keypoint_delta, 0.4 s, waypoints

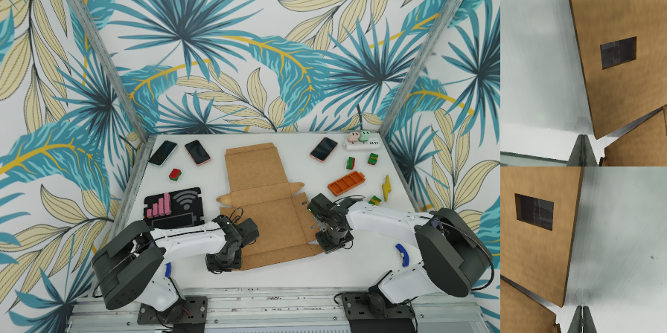R 264 836 314, 11 99 2, 92 -11 37, 0. L -100 836 247, -12 99 -1, 99 12 3, 0. Camera 859, -1 78 62, 100 2 0

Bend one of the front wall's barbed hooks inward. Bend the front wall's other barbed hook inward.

R487496502492500502493501502 L516496503506499502506500502
